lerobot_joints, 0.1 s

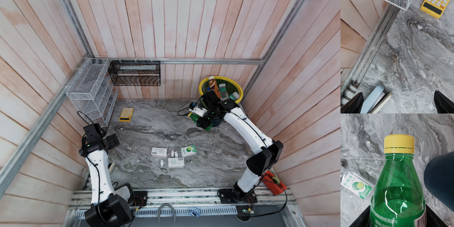R joints 28 101 106 -72 -2 -26, 356 -114 228, 32 21 -92, 78 -61 14, 61. L joints 28 62 57 -54 1 1, 243 428 181, 48 23 -85, 45 -89 2, 90. Camera -110 87 895, 62 -2 -78, -3 -100 1
{"right_j1.pos": 28.2, "right_j2.pos": 101.4, "right_j3.pos": 105.8, "right_j4.pos": -71.9, "right_j5.pos": -1.7, "right_j6.pos": -25.8, "right_grip.pos": 67, "left_j1.pos": 27.7, "left_j2.pos": 61.5, "left_j3.pos": 57.4, "left_j4.pos": -53.9, "left_j5.pos": 0.8, "left_j6.pos": 0.9, "left_grip.pos": 99}

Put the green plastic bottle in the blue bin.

{"right_j1.pos": 23.8, "right_j2.pos": 96.2, "right_j3.pos": 116.1, "right_j4.pos": -74.8, "right_j5.pos": 0.7, "right_j6.pos": -20.3, "right_grip.pos": 23, "left_j1.pos": 27.7, "left_j2.pos": 61.5, "left_j3.pos": 57.4, "left_j4.pos": -53.9, "left_j5.pos": 0.8, "left_j6.pos": 0.9, "left_grip.pos": 100}
